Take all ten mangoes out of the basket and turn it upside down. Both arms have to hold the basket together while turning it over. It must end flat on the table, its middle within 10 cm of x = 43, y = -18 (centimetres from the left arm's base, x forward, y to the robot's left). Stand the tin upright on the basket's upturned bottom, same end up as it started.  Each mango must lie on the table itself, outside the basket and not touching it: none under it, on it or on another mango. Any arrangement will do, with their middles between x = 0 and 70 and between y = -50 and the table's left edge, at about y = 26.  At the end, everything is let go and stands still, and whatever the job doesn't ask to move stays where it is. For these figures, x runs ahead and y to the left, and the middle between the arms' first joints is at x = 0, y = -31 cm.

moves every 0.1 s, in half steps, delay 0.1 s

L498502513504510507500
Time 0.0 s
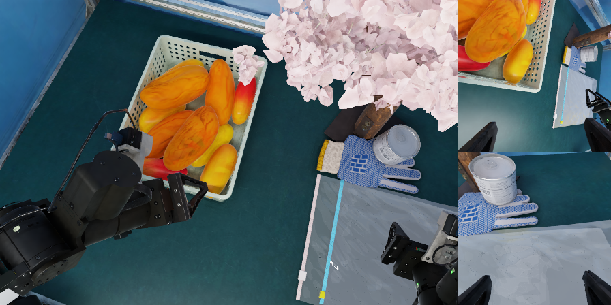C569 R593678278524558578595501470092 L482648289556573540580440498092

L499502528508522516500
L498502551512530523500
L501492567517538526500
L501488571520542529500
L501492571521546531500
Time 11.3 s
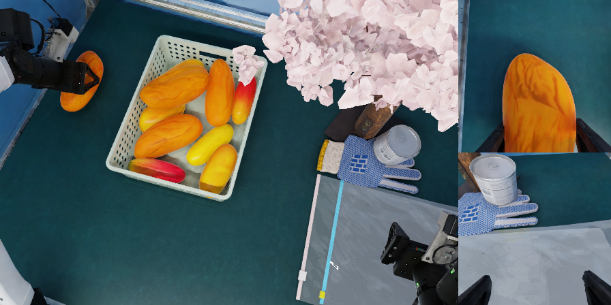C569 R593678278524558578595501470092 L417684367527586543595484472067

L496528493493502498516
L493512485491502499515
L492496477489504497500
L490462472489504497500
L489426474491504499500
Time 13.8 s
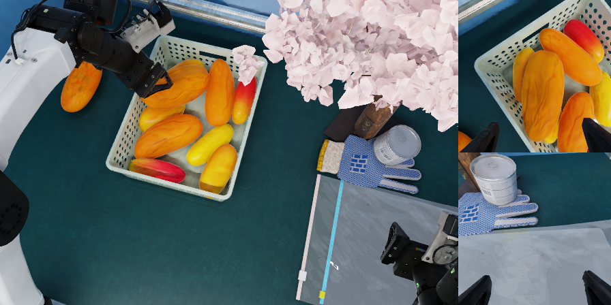C569 R593678278524558578595501470092 L465657355539587530564498424088

L520526504500508506500
L519526506500506506500
L519528506500506506500
L520528508500506506500
L516526509499504504500
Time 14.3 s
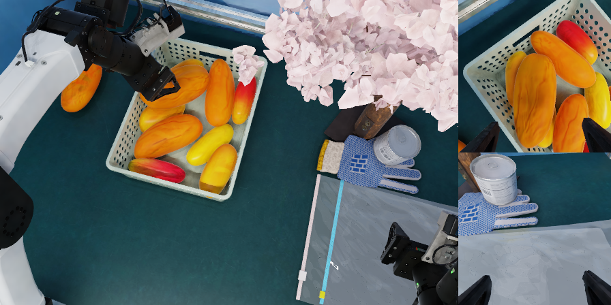C569 R593678278524558578595501470092 L469658353540587529562498422088

L510524509499504504500
L504520513
L503518514
L503518514
L502518512
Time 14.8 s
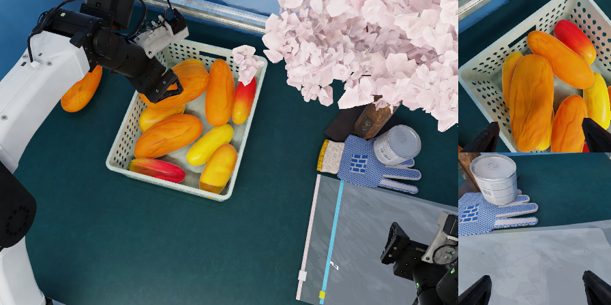C569 R593678278524558578595501470092 L470659353540587528561498421088

L501516510
L502510506
L501502504
L503496501
L503496501
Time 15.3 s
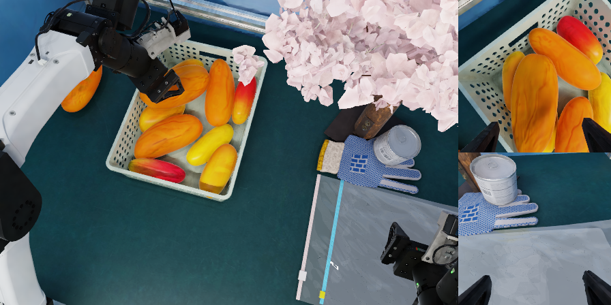C569 R593678278524558578595501470092 L470661354538588528560499420088

hold
hold
hold
hold
L500506513513502506500
L503510527527506512500
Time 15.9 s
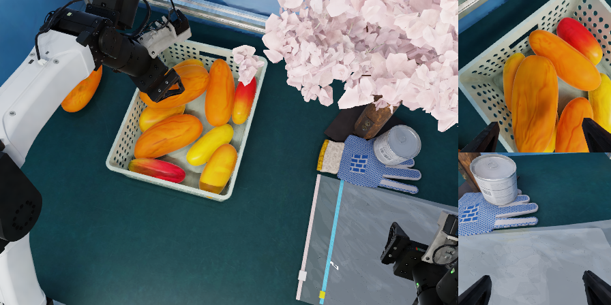C569 R593678278524558578595501470092 L470661355538588529560500420088

L506530523533510516500
L507540515534512518500
L511542513525508511500
L514538523518504502500
L511514526516500497500
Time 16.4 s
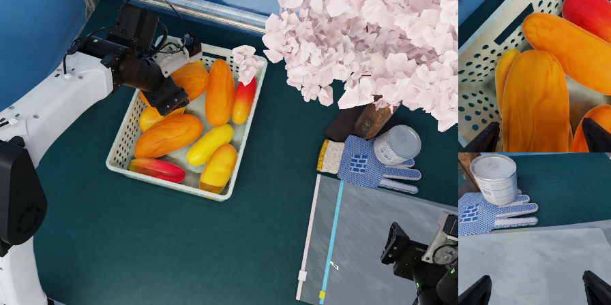C569 R593678278524558578595501470092 L472673356532588535554514417088

L507530521508498499500
L503558509499498503500
L500558500493498504500
L497546492492500503500
L494526489494498502460
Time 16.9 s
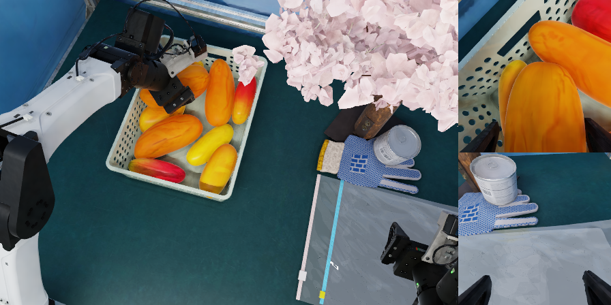C569 R593678278524558578595501470092 L474678360532586539554517418088

L494514487494500502460
L488498477492500503460
L482482466491500503460
L481454462491498503460
L479424463491498503460
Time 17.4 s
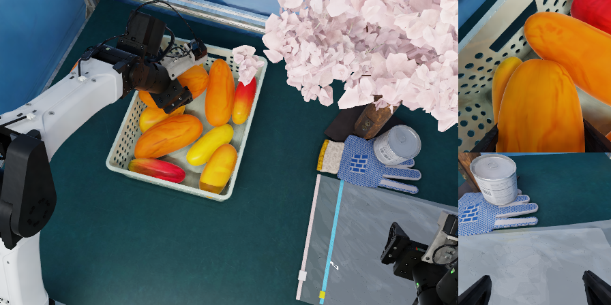C569 R593678278524558578595501470092 L474679358532587537553516417074

L487400479498498501490
L494386500507498496490
L494410502509498495490
L492442494
L492468488
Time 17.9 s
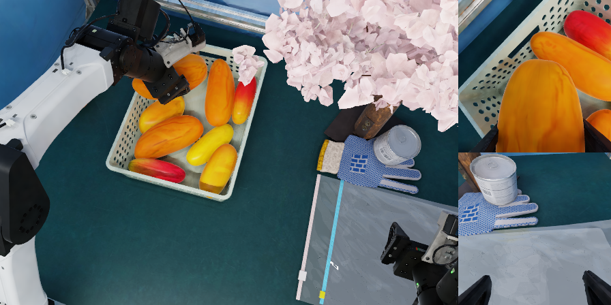C569 R593678278524558578595501470092 L474667358532587538553516417074

L492474490
L493472492
L494472494
L496472495
L497476497
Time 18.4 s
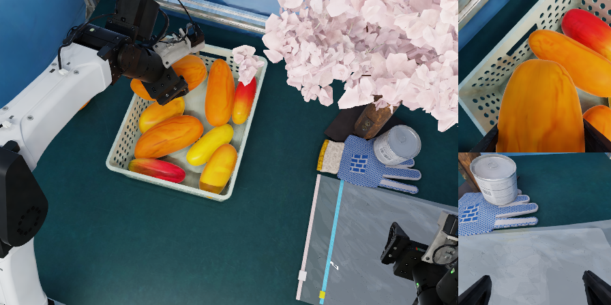C569 R593678278524558578595501470092 L473665357531588537553516417074

L497488499
hold
L497508499
L499508498
L497508499
L499508498
L499508498
L499508498
L497508499
L499508498
L500506500
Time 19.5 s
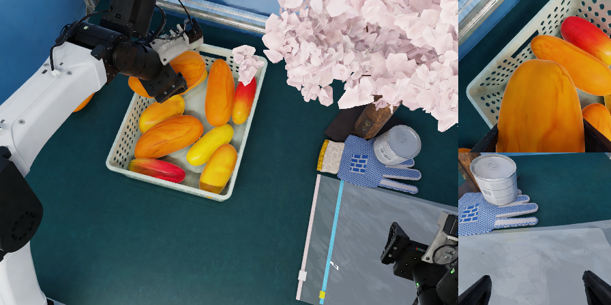C569 R593678278524558578595501470092 L473662356532587538554517417074

hold
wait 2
L477492493500494500490
L451480487500490500490
L425470479500482500490
L416452477506478498490
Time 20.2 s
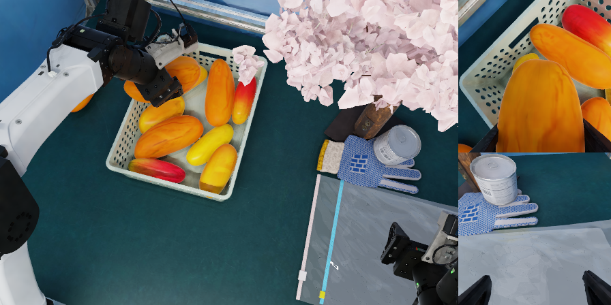C569 R593678278524558578595501470092 L469664354530588536556514418074

L416446476508478499490
L444458485508484499490
L445472487508482499490
L435484484507478502490
L418486477505474503490
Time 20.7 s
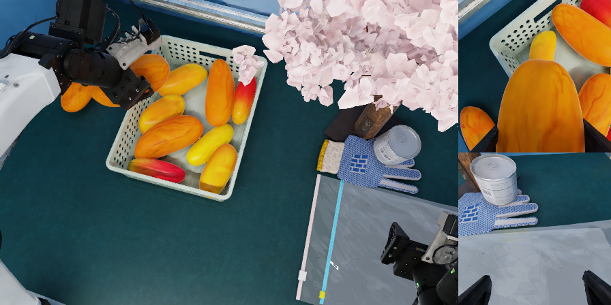C569 R593678278524558578595501470092 L454659349527587541566514426074

L436476492508478504490
L435474494511478503490
L431484489511478503490
L415494480508476504490
L408496482510474505490
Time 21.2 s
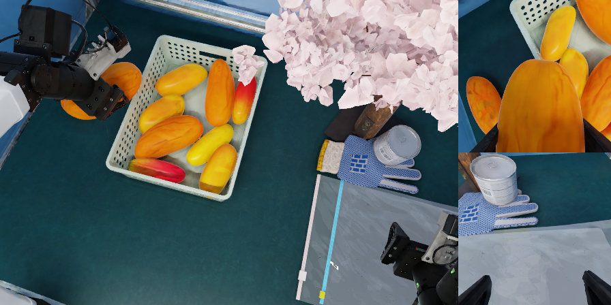C569 R593678278524558578595501470092 L441659344522587544576513436074

L411498486512476504490
L415504486512478504490
L416510488512482504490
L419516491513486506490
L421520491513488506490
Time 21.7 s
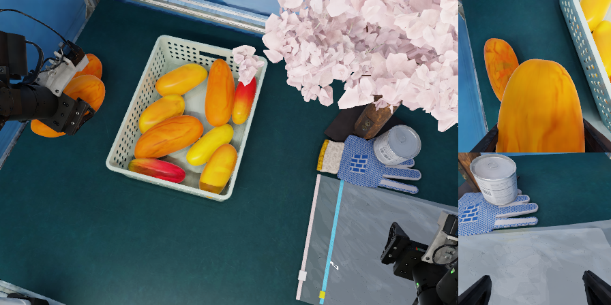C569 R593678278524558578595501470092 L423663338514587547585514449074

L425524491513490506490
L429526494513492506490
L430526494513494506490
L454512503512498504490
L456516502512498504490
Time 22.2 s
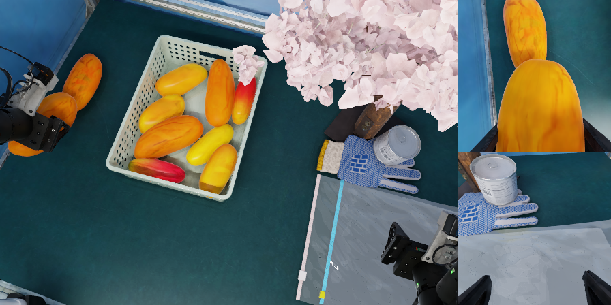C569 R593678278524558578595501470092 L407672333507587549590515460074

L454522501512496504490
L441538493510492505490
L452554495506494504490
L471566501506500504490
L492568503501504504490
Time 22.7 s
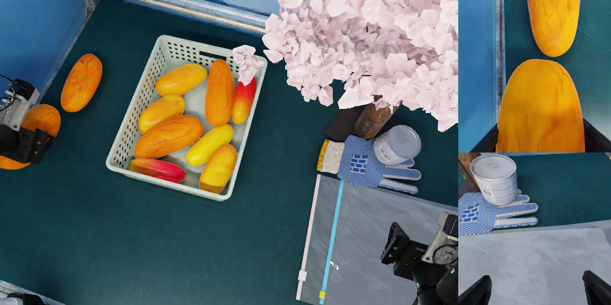C569 R593678278524558578595501470092 L397679330503586551593517467074

L500562500499504503490
L501534504501504502490
L501522502499504503490
L501520491494504500516
L504520486492504501516
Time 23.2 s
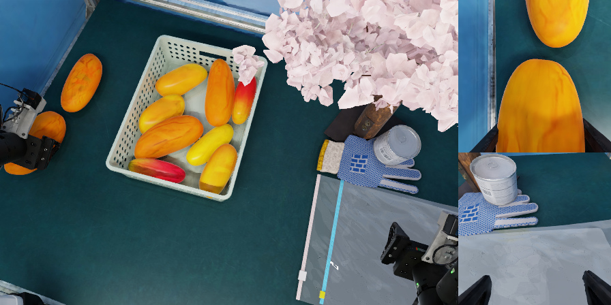C569 R593678278524558578595501470092 L397686330504586552593516467074

L505508477487504500515
L508494468485504499500
L506464462485502499500
L501432466489498497500
L520400485492492496500
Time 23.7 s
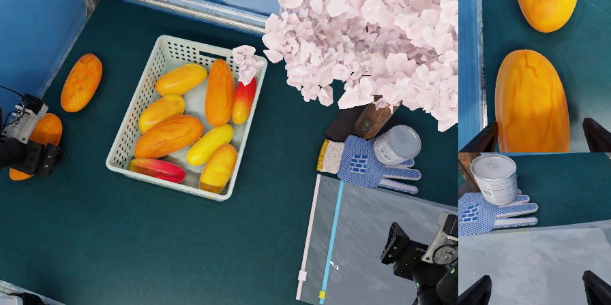C569 R593678278524558578595501470092 L398686325505589546593512466089

L541388497494488494500
L577402508490486491500
L601420512488484489500
L599444511485482488500
L585458507486480490500
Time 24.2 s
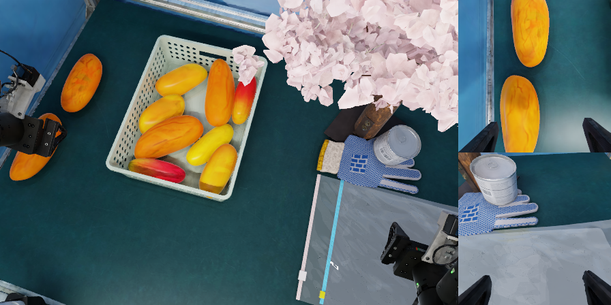C569 R593678278524558578595501470092 L410665329509588546595507469089

L570466508487480492500
L542482505489484497500
L547490509488486496500
L556492511487486494500
L572486520489486491500
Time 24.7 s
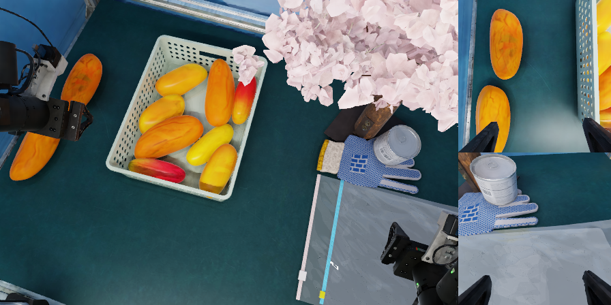C569 R593678278524558578595501470092 L424659331512589543597499475089

L558488514492488494500
L556492515492486494500
L560498516489486493500
L575496523489486491500
L561498518491490492500
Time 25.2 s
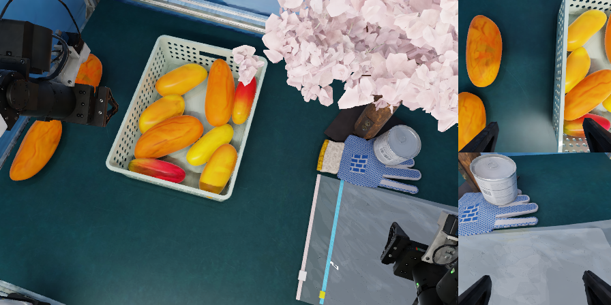C569 R593678278524558578595501470092 L438656335517590540598491481089

L560502516491488492500
L565504516490488491500
L582504523490488489500
L566504516491492492500
L565506512491490492500
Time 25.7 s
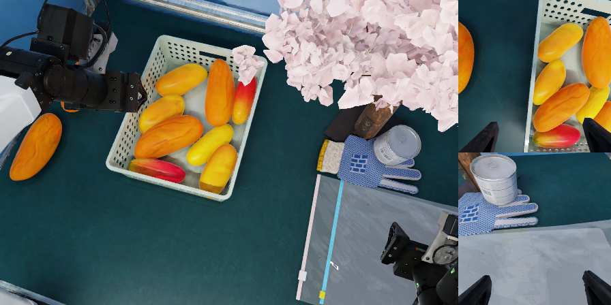C569 R593678278524558578595501470092 L452656339521590537597483486089

L568506513491490492500
L583508521490490491500
L596512521490492491500
L596514516489492491500
L590514516489490493500
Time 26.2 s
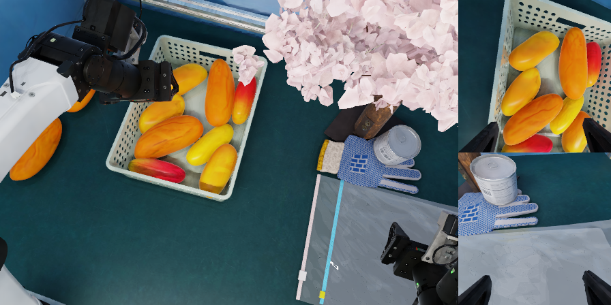C569 R593678278524558578595501470092 L467656343526590535596475491089

L588514517489490493500
L581514515492492494500
L571516510492492496500
L559518506491494499500
L539514504494496500500
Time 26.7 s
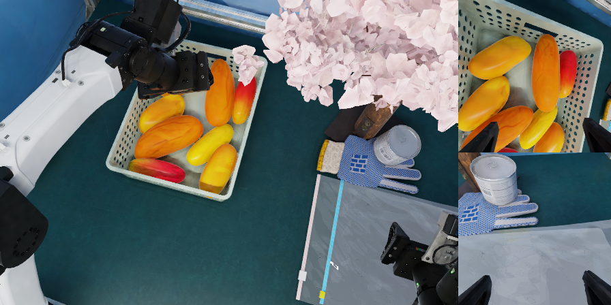C569 R593678278524558578595501470092 L483657346531589533595469496089

L533514504
L528514503496500501500
L534512506
L533514504
L528516501
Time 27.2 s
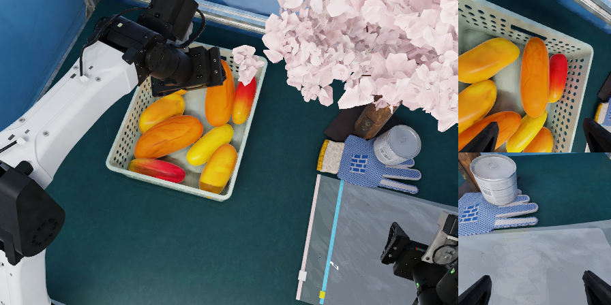C569 R593678278524558578595501470092 L488657348532589532594467498089

L525516500499502503500
L524516502
L527514504
L524512502
L516514499
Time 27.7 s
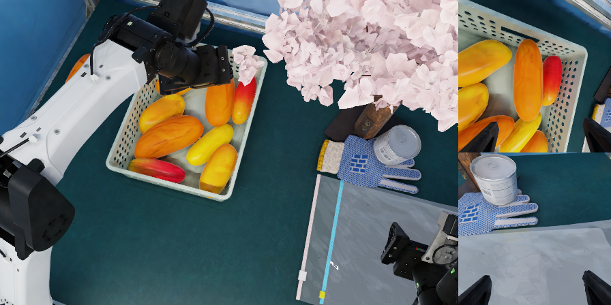C569 R593678278524558578595501470092 L492657349533589532594466498089

L511514496
L508514497
L508514499
L508514499
L508512497
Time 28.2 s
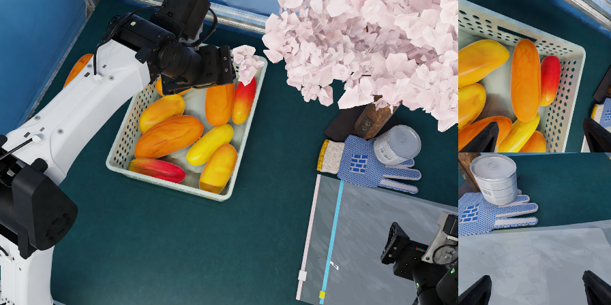C569 R593678278524558578595501470092 L493658349533589532594466497089

L503508497
L500504500
L497500503
L496500506
L497500503
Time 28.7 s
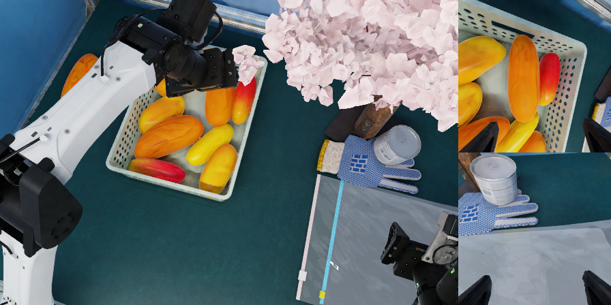C569 R593678278524558578595501470092 L494659349533589531594467497089

hold
hold
hold
hold
L504516513505502496500
L509532527509502495500
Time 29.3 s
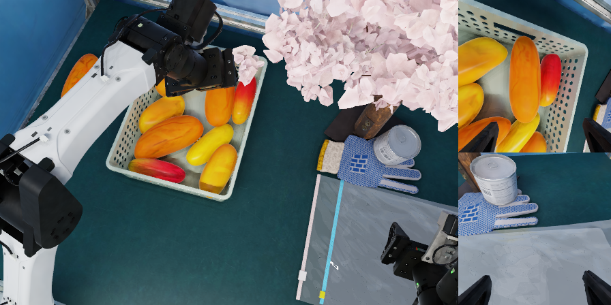C569 R593678278524558578595501470092 L494659349532589531594467497089

L506562532507502496500
L506582530505504496500
L502574525
L498568524501504497500
L496558525503502497500
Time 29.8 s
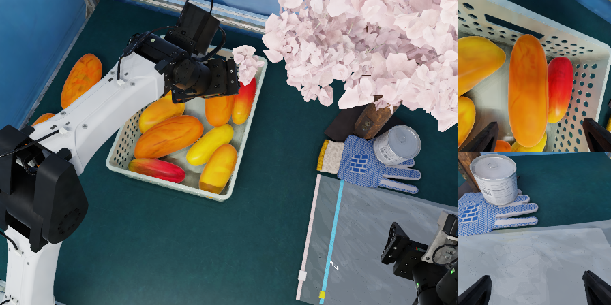C569 R593678278524558578595501470092 L495671352532589532594467496089

L495554523
L492556515500502500500
L494554513
L494552513
L492538507499502498500
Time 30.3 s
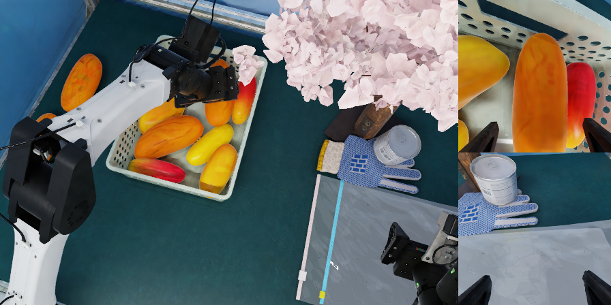C569 R593678278524558578595501470092 L495681354532589532595468497089

L491526505
L492514503
L494510502
L493512498498502501460
L490512495496502501460
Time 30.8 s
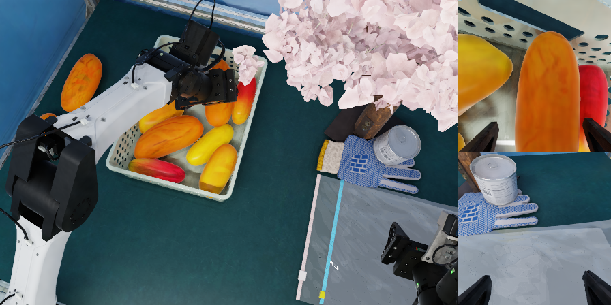C569 R593678278524558578595501470092 L494684355532589532595468497081

L487496485494502502460
L485480475491502503460
L483452470489502504460
L483422468489502504460
L485388475492502503490
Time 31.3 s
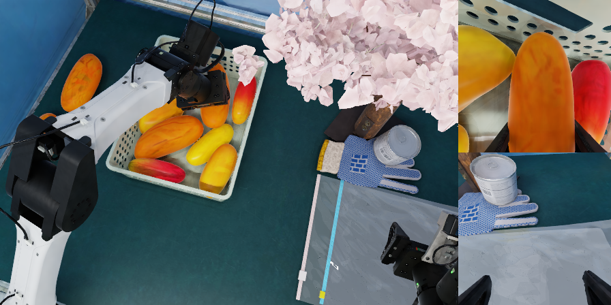C569 R593678278524558578595501470092 L493684353530591528595470498055

L491360486
L500356500506502494490
L504370505510502492490
L499418498507502496490
L495454491
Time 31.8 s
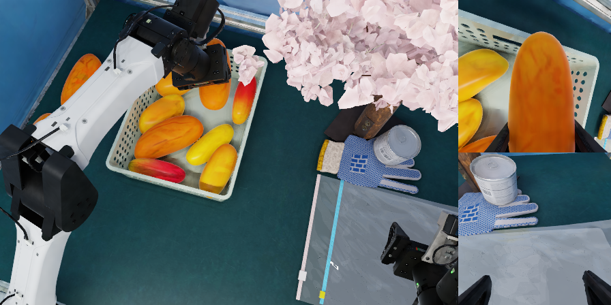C569 R593678278524558578595501470092 L494663355531590532595468497055

L492482488
L492484490
L496482493
L496480493
L496480495
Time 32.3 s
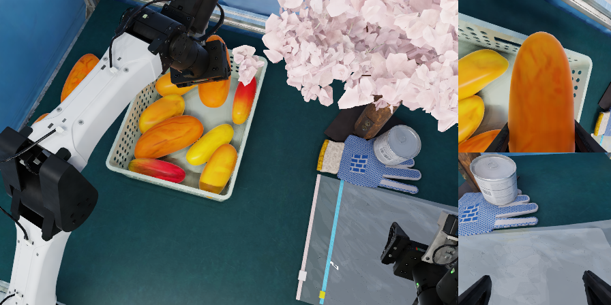C569 R593678278524558578595501470092 L494661354531590531595468497055

L497480497
L497480497
L499482498
L499488498
L500496500
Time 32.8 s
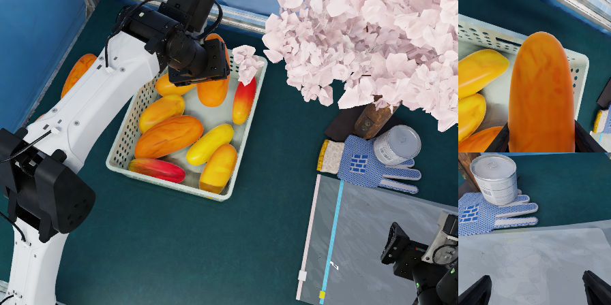C569 R593678278524558578595501470092 L494659354531590531595468496055

hold
L501504502
L501504502
L503504501
L503504501
L503504501
L503504501
L503504501
L503504501
L501504502
L501504502
L503504501
L503504501
L485482488494506502490
L466460475489510506490
L439428474492516503490
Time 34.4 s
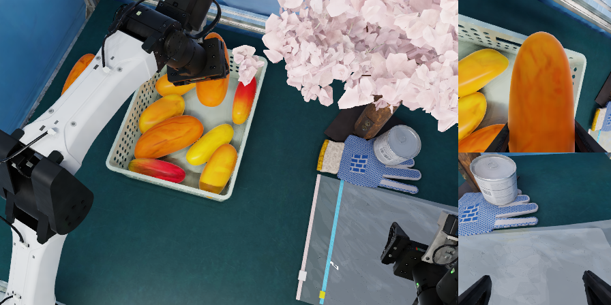C569 R593678278524558578595501470092 L493657353532590531594468495055

L413416479496518501490
L399442477494522502490
L401440474500524500490
L411434475505528496490
L447448474505524496490
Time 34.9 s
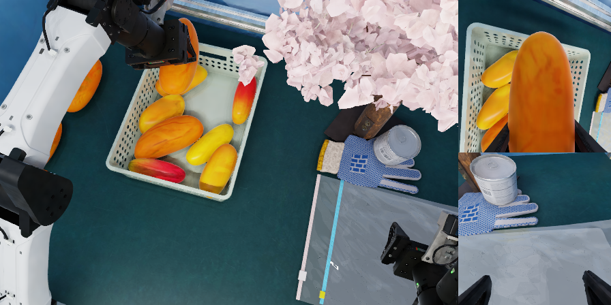C569 R593678278524558578595501470092 L476646353534590527594468488055

L449468473503524497490
L442486471502524499490
L423490471502522499490
L435480482504516499490
L435480488508518497490
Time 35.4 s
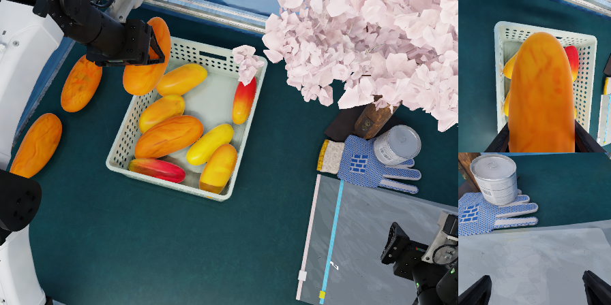C569 R593678278524558578595501470092 L462643351537590524592467478055

L439488489509520497490
L429500484507522496490
L444496489507516496490
L448504496511512496490
L458518499511512496490
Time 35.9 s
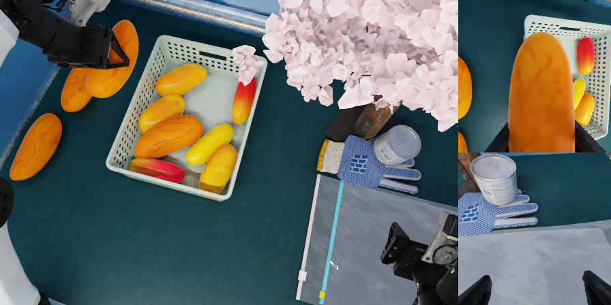C569 R593678278524558578595501470092 L446646351539589523590468472055

L451532499512510498490
L460518507514506497490
L467530509514504497490
L482536508513504496490
L485552505511504496490
